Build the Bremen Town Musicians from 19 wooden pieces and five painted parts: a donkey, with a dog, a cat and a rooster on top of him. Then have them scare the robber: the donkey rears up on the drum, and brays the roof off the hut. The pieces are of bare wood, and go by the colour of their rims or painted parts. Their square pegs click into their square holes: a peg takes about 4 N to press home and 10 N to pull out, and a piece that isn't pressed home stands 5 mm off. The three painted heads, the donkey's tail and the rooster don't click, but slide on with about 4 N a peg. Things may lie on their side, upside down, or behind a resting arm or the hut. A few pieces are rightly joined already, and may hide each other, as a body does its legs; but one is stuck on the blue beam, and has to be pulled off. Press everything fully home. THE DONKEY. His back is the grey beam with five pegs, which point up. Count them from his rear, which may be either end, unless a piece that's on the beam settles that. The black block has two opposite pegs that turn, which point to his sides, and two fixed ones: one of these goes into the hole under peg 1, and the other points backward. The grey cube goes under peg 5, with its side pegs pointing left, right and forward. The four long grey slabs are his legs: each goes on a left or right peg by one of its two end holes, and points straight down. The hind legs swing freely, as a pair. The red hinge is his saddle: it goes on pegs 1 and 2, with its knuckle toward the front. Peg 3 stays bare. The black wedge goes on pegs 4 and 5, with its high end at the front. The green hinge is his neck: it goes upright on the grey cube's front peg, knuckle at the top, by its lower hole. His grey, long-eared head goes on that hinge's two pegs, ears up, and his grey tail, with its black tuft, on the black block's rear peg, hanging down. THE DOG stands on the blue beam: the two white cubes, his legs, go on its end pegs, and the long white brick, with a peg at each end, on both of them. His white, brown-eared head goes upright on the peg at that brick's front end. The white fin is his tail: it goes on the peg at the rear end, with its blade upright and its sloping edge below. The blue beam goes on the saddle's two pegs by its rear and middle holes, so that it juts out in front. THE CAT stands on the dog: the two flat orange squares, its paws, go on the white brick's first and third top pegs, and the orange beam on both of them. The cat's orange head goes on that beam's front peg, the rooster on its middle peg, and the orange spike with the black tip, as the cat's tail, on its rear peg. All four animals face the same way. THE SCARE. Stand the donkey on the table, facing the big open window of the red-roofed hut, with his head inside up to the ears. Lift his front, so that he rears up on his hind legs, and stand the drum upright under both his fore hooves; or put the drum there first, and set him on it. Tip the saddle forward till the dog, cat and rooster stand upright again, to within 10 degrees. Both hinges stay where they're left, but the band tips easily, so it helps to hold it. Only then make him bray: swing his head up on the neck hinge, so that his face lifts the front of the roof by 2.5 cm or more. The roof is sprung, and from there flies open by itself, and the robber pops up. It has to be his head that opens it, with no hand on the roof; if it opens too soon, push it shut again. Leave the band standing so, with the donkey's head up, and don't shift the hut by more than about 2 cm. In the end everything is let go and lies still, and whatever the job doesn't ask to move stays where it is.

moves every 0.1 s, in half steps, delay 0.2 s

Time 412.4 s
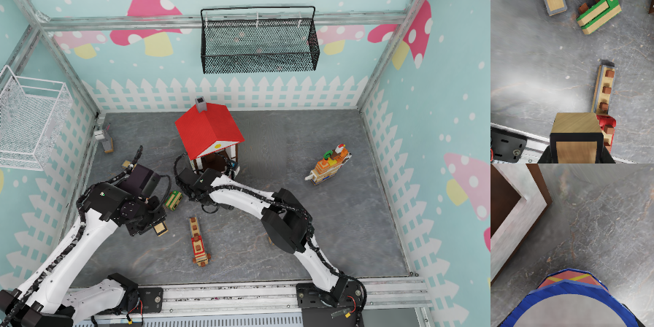C559 R489734362525586544587500450072 L440703324511598517584482551031

R505520497
R505520497
R505520497
R505520497
R505520497
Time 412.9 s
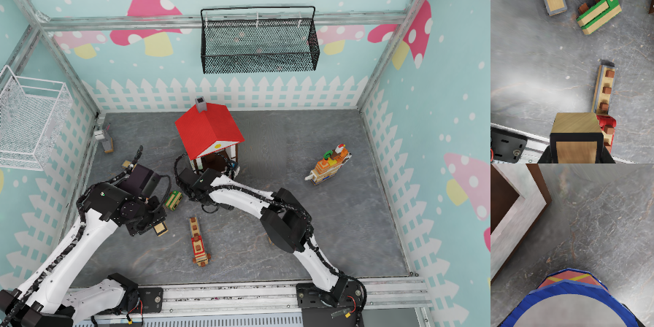C559 R489735362525586544586501450072 L440703324511598517584482550031

R505520497
R505518497
R502514498
R502508498
R502506498
R502506498
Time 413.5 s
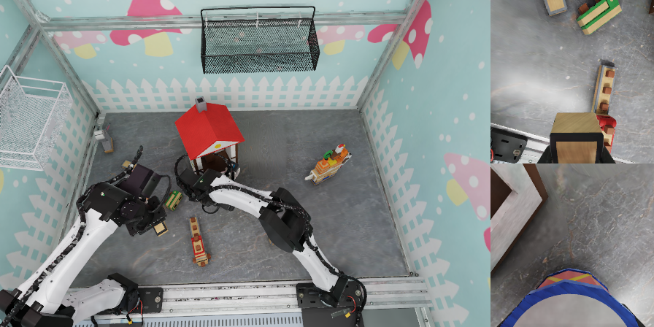C559 R489736362526587543586499449072 L440703324511598517584482550031

R506512501
R509516504
R507522504
R503520503
R500518502
R498520500
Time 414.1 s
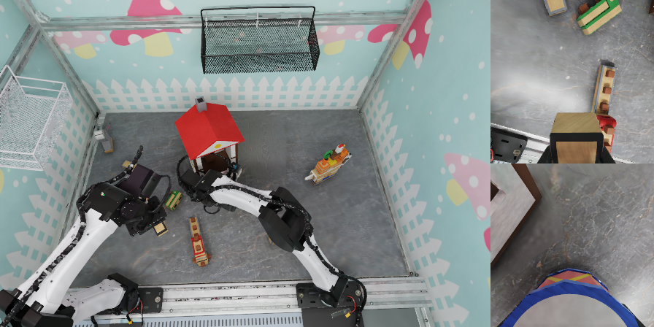C559 R491739363526587542586499448072 L440703324511598517584482550031

R498522500
R500520500
R500518500
R500512500
R500510500
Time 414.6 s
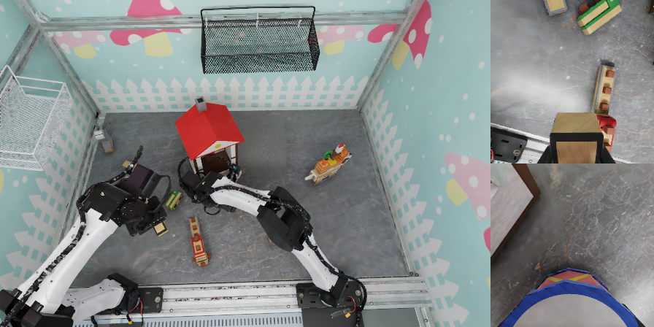C559 R491741363526587542586500448072 L440703324511598517584482550031

R500508498
R500508498
R502508498
R502508498
R502508498
R502508498
R502508498
R502508498
R502508498
R502508498
R502508498
R502508498
R502508498
R489494502503498505490
R478478505508498510490
R478480505508498510490
